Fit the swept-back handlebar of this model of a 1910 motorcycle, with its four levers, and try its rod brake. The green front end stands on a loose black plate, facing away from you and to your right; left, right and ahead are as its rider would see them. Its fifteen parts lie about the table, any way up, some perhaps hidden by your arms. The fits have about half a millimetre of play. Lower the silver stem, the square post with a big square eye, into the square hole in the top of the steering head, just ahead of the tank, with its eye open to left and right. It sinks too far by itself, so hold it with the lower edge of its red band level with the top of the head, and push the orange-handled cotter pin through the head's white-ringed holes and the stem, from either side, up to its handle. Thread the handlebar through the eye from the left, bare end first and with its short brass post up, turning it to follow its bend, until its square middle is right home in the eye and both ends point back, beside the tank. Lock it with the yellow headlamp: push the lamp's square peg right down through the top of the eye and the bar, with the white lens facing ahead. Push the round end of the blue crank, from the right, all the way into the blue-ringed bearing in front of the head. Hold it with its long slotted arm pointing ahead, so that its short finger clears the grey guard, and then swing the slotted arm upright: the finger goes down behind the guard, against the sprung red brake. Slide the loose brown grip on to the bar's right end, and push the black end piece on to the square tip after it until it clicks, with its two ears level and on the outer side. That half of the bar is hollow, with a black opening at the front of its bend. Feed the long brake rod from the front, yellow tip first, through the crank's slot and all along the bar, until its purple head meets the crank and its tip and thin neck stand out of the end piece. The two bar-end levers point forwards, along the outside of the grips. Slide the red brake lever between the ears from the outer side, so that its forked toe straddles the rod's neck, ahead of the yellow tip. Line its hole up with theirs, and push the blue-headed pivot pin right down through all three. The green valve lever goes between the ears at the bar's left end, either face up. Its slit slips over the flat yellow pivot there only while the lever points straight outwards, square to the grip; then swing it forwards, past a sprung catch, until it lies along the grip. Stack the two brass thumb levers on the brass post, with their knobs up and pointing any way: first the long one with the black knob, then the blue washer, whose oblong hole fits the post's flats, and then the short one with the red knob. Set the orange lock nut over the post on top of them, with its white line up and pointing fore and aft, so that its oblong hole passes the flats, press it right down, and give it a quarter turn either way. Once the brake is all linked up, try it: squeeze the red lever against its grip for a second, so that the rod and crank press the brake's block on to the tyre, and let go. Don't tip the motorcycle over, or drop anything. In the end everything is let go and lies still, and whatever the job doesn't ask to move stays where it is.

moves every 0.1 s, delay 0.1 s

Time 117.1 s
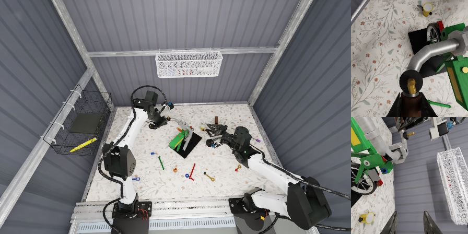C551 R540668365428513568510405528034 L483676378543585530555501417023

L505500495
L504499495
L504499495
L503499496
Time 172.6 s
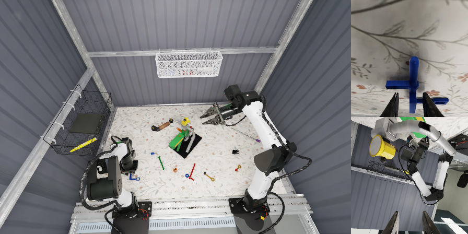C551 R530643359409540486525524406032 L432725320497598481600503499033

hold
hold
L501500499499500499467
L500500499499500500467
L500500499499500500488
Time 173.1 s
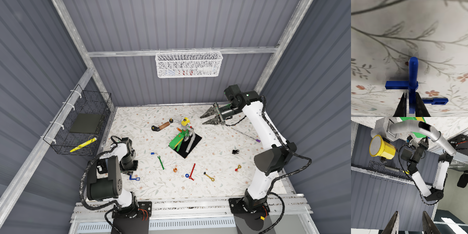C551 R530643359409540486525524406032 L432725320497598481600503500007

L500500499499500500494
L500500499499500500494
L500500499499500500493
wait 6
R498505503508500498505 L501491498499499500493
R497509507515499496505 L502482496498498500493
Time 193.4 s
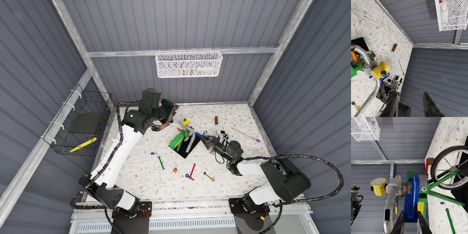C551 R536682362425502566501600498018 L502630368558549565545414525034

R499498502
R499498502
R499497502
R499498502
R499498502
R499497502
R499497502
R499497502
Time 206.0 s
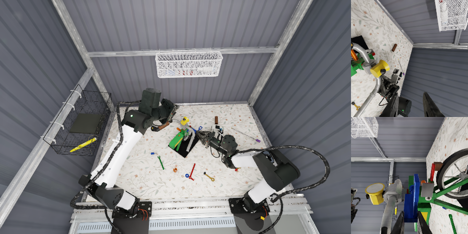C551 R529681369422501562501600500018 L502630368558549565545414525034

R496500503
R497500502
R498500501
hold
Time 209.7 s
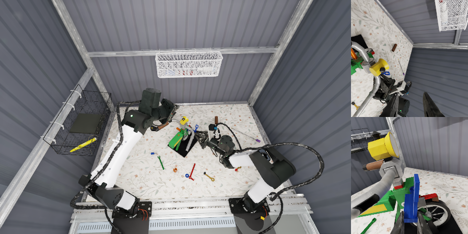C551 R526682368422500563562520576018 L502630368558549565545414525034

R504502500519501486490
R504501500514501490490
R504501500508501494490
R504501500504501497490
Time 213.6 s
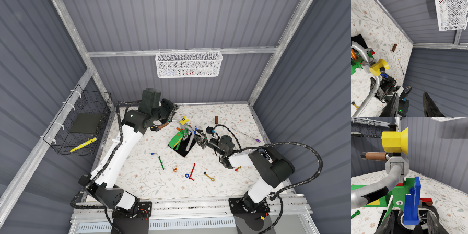C551 R527684367423501564564500577044 L502630368558549565545414525034

R525513486489507498500
R523512485486510498500
R527520480481514496500
R530526479478518494500
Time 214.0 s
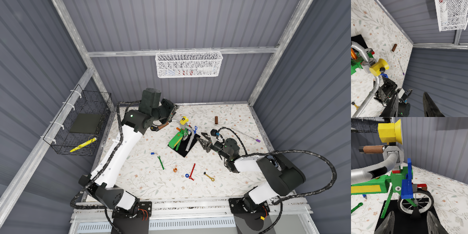C551 R534684362428507569569504572044 L502630368558549565545414525034

R532535478476520492500
R534542474474520490500
R536546476474520489500
R537546478474520489500
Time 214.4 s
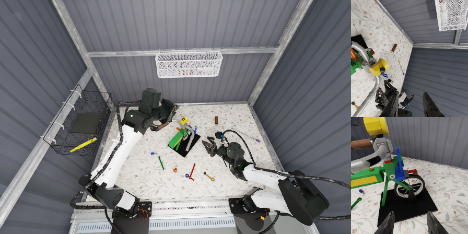C551 R542687356440522577580512559044 L502630368558549565545414525034

R531538491474521490500
R526531501475521491500
R517516519478520493500
R511503531482519495500
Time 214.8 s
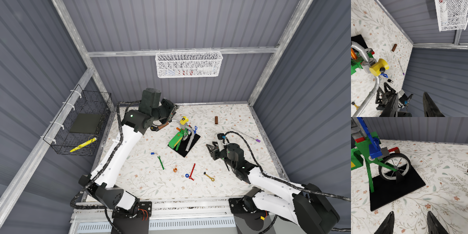C551 R548693357457543579590516541044 L502630368558549565545414525034

R507501532485516497500
R507503533486515497500
R508504535487515498500
R508504537488516498500
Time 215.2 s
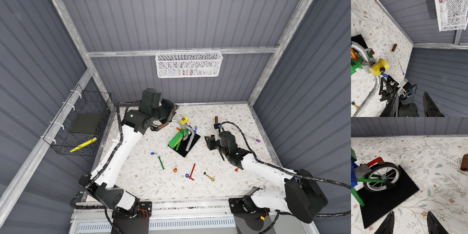C551 R546691370468554578595518527044 L502630368558549565545414525034

R508506538489516498500
R509508538489515498500
R510510538489515498500
R513513538489515497500
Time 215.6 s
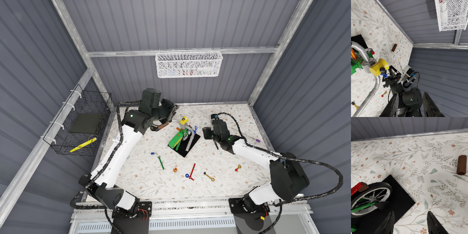C551 R545691385478561576597519513044 L502630368558549565545414525034

R513516537488514496500
R514519534488513495500
R519522532488512494500
R524525529487511493500
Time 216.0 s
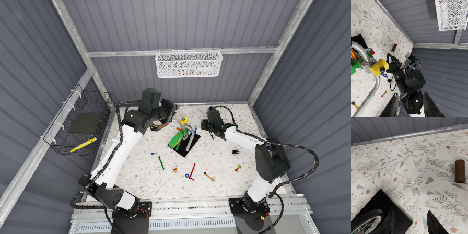C551 R546695399487568572598518501044 L502630368558549565545414525034

R527525526487509492500
R533525523487508491500
R537525518486507491500
R538524514486505491500
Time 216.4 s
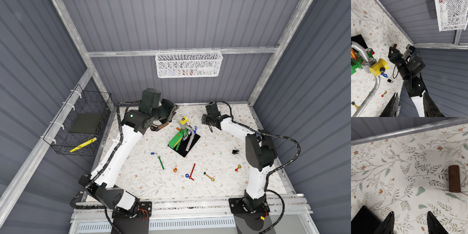C551 R552701411496575566599513491044 L502630368558549565545414525034

R541523511486504491500
R541521507486502491500
R536519502487501492500
R530517500489500494500
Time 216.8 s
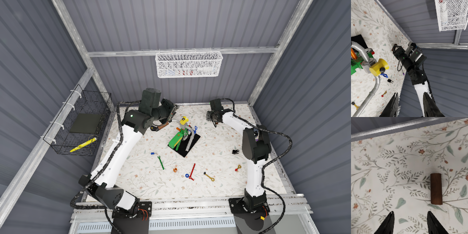C551 R564706418504581559599506485044 L502630368558549565545414525034

R524516498490499495500
R519515498491499496500
R517514498492499497500
R512511496493499497500
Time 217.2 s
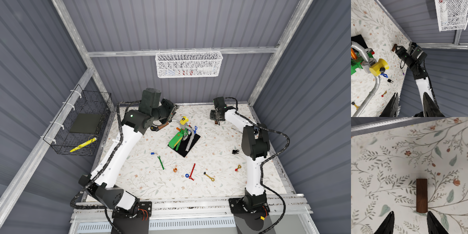C551 R570709420507583555599503484044 L502630368558549565545414525034

R510512496494499498500
R507512496495499498500
R507514497495499498500
R508514498495500498500
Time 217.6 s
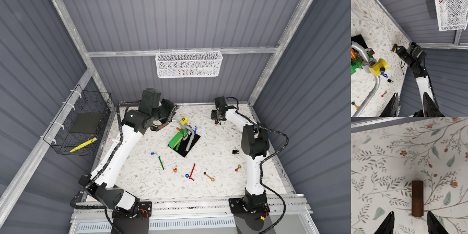C551 R572710420507584553599501484044 L502630368558549565545414525034

R508514499495500499500
R508511498496500499500
R506509496496500499500
R505507495496499498500
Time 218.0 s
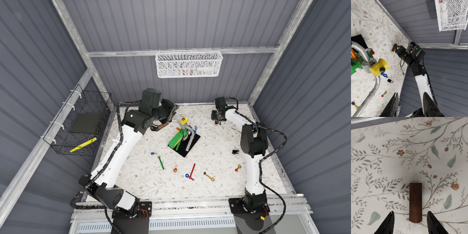C551 R573713422508585552599501483044 L502630368558549565545414525034

R503506495496499498500
R503506495496499499500
R503507494496500499500
R503507494496500499500
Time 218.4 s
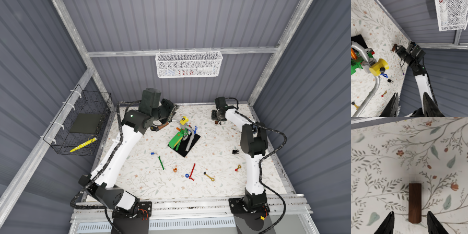C551 R573713421508585552599501484044 L502630368558549565545414525034

R503505495497500499500
R503503497
R502500499
hold
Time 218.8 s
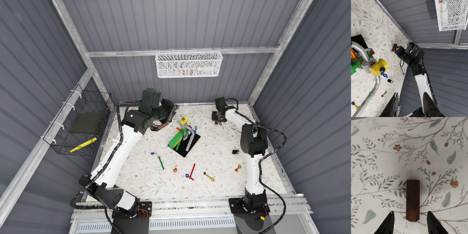C551 R574714420509587549599499484044 L502630368558549565545414525034

hold
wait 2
R501504505
R502508509502500500500
R504513511
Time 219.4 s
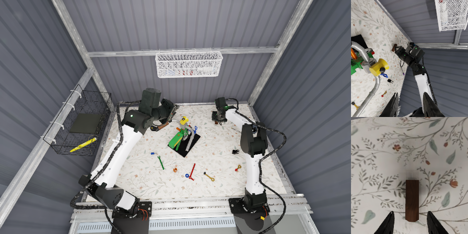C551 R574715421509586549599499484044 L502630368558549565545414525034

R505516511
R503511510
R501507510
R499504511503500500500
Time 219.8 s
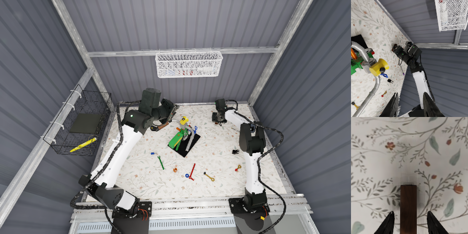C551 R576721422509587548599498484044 L502630368558549565545414525034

R499503511503500500500
R500505510
R500507508
R501505507
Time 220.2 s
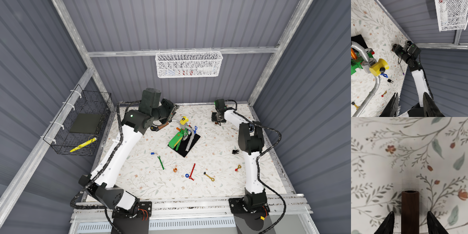C551 R576722424509587549599499484044 L502630368558549565545414525034

R501504507
R501502506
R501501506
R500500505
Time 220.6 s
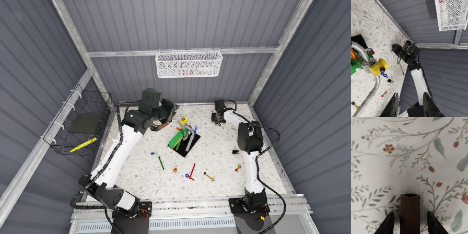C551 R576724425509587549599498484044 L502630368558549565545414525034

R500499505
R500499504
R500499504
R500499503
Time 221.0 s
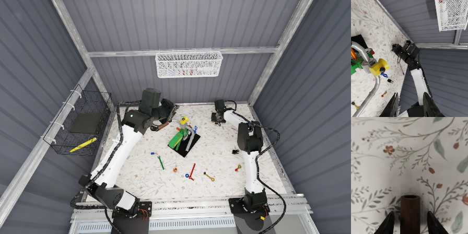C551 R576724426509586550599499484044 L502630368558549565545414525034

R500500502
hold
hold
hold
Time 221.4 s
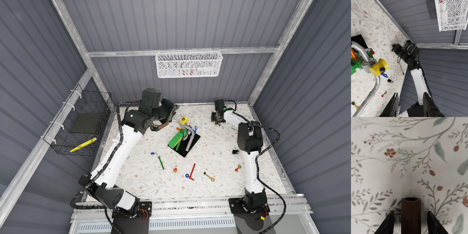C551 R576724426509586550599499484044 L502630368558549565545414525034

hold
hold
R501500500500500500460
R501500500500500500460
R501500500500500500478
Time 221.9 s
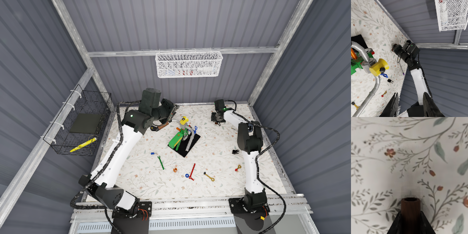C551 R576724426509586551599499484022 L502630368558549565545414525034

R500500500500500500479
R499500500500500500479
R499500500500500500479
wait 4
R499492498499500500490 L499505492502506504500
R499483497 L499511483504511508500
R494472496500500501490 L498518472505516511500
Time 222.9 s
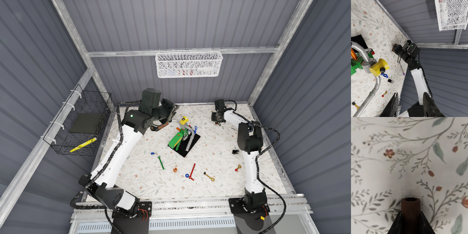C551 R576723427509586551599499483023 L502632367559550564548415523034

R489462494501500502490 L496519464505518513500
R482455489503499503490 L494517460506519512500
R476446485505498504490 L494519459506520512500
R474445485507497504490 L495520465504518511500
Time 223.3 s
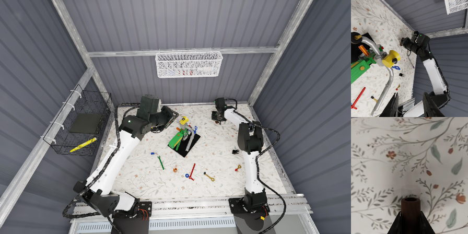C551 R575717426509586550599499484023 L500637357562553557559420510034

R471446481507497505490 L496520467503517510500
R472453477505497505490 L496521468503517509500
R473457475504497506490 L495524465503517509500
R479468479503498505490 L496517472502513507500
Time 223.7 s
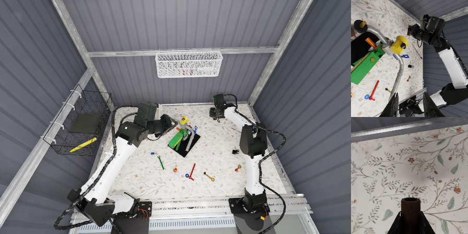C551 R567703422504582557599503488023 L499643349565557550567426498034

R479465477503498505490 L496515473502513506500
R478464474504498505490 L496517472502513506500
R475459470504497506490 L494524468501515507500
R480464475504497505490 L495518473501512505500
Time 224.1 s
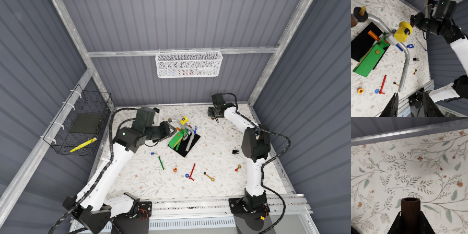C551 R561696417500581559599506491023 L497648342567560545570430488034

R480462475505497506490 L496515475501511504500
R481465471504497506490 L497516475501511504500
R478464466504497507490 L496520472500512505500
R480468473504497506490 L496515477500510504500
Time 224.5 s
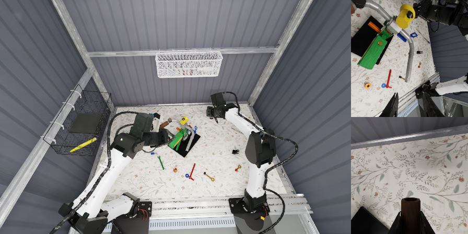C551 R556687411496578562599510494023 L496652336568561541572433480034

R481466471504497506490 L497514479500510503500
R483467468504497506490 L497515479500510503500
R481467462503497507490 L496518477499510503500
R485472469503497506490 L497513481498508503500
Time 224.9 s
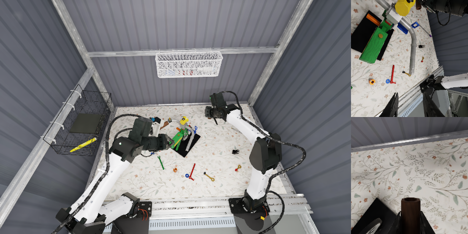C551 R550679404491575565599514498023 L495655332569562537572435474034

R486470468503498507490 L498511482498507502500
R487473465503498507490 L498511483498506502500
R485472458503498507490 L497513482498506502500
R484469454504499507490 L497511485498505501500
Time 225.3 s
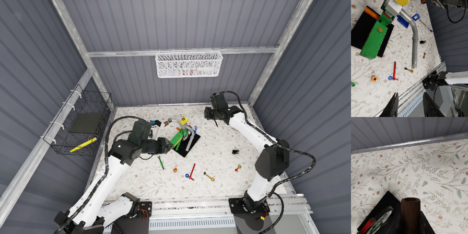C551 R546671395485572568598519502023 L494657329569563535572437471034

R486468453504501507490 L499508488497505501500
R490473455504504507490 L500507490497504501500
R491479455503506506490 L500506491497503501500
R491485455502509505490 L500506492497503501500
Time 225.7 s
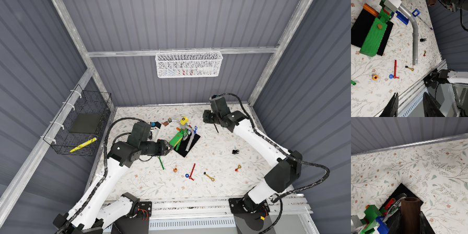C551 R540662382480567571597525504023 L493658328570563534572437469034

R491487456501510505490 L499506492496503501500
R490489456501511506490 L500506493497502500500
R491492456501512506490 L500505494497502500500
R490493456502512507490 L500503497
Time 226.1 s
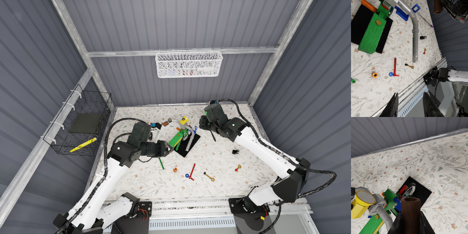C551 R533658369479565573595530500023 L493659326570564531571437469034

R497495468501511505490
R498497469501511506490
R497498467501510508490
R493497461501510510490
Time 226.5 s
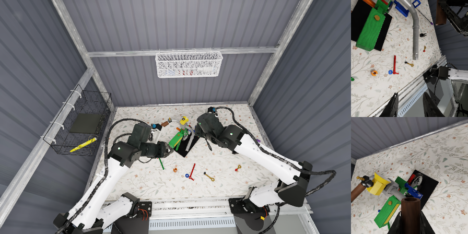C551 R527657360480564574593535494023 L494659326571564530571436469034

R495496467501508508490
R497497469501509510490
R497501467500509511490
R494502461499509512490
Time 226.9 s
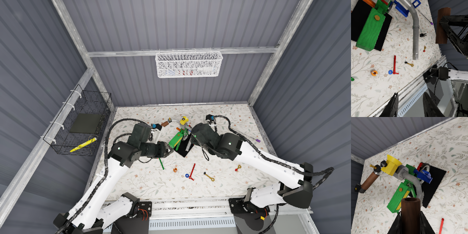C551 R521657349476562575589544491023 L493659326571564530571436469034

R497500469499508510490
R499501471499509511490
R500503469499509512490
R497505462499508514490
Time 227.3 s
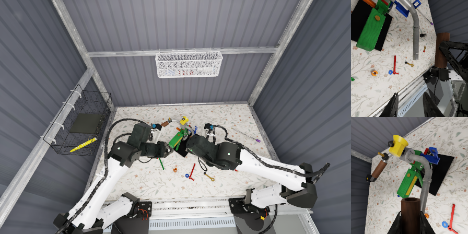C551 R516657338472561574583554488023 L493659326571564530571436469034

R501503471499507511490
R501503474499507511490
R499504472498506512490
R495508465498505513490
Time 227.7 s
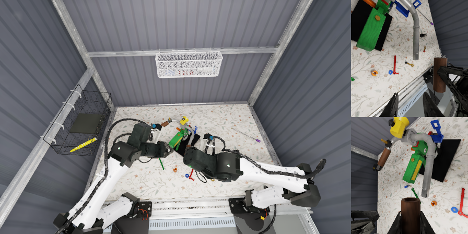C551 R512659327466560572577562484023 L493659326571564530571436469034

R498505473499504511490
R496513485498506510490
R494519494498507509490
R495520497499506506490
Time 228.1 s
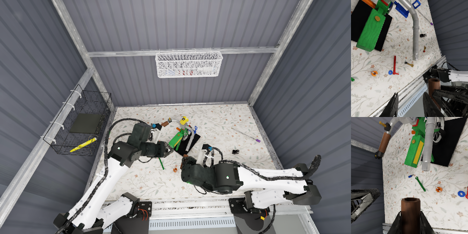C551 R508663319461560570570569481023 L493659326571564530571436469034

R496522504500506503490
R499520510500506501490
R501519513501506500490
R503517513501505499490
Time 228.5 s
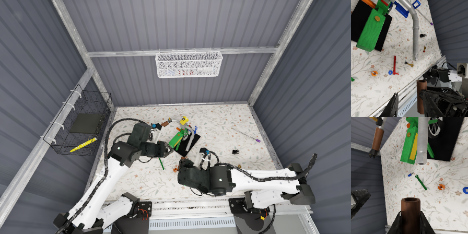C551 R505669320461560570568570477023 L493659326571564530571436469034

R507513514501504499490
R509510512501504499490
R510507511501503499490
R510507509
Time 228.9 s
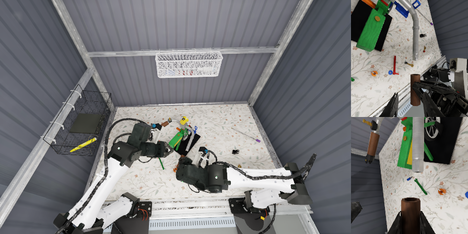C551 R505671324464560571566571475023 L493659326571564530571436469034

R511507509501502498490
R511507509
R510505506
R509504503
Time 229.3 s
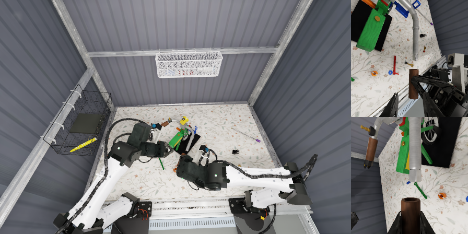C551 R506673327465560572566571473023 L493659326571564530571436469034

R508503500
R508502499
R508502499
R508502499
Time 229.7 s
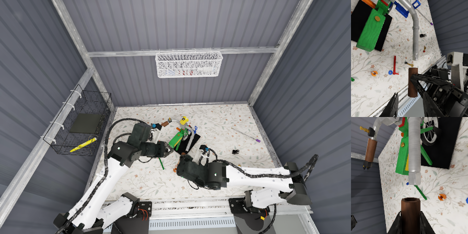C551 R507673327466560572566570474023 L493659326571564530571436469034

R507501500
R505499500
R503500500
hold
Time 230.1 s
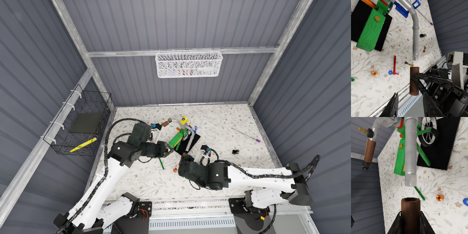C551 R508673327465560572566570474023 L493659326571564530571436469034

R501502500
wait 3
R501500501
R501500502
R501499503
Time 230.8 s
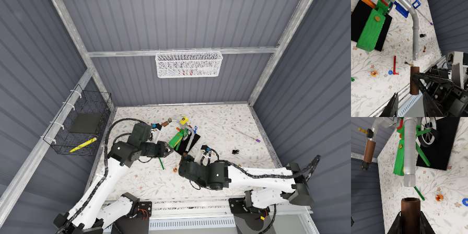C551 R508673327466560573567570474023 L493659326571564530571436469034

R500499503
R500499503
R500498502
R500498502
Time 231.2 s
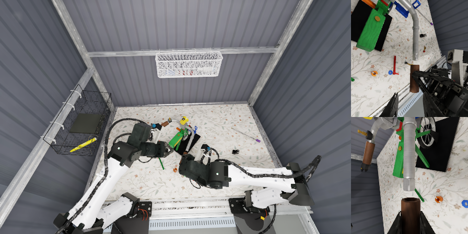C551 R509673328467560573567569474023 L493659326571564530571436469034

R500498502
R500497503
R500497503
R500497503
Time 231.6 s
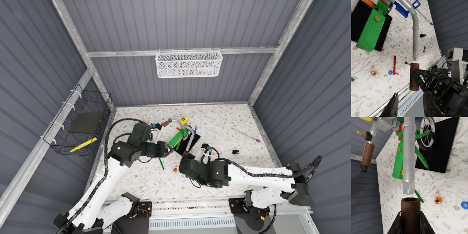C551 R509674329467560572568569474023 L493659326571564530571436469034

R499497502
R499497502
R499497503
R499497503
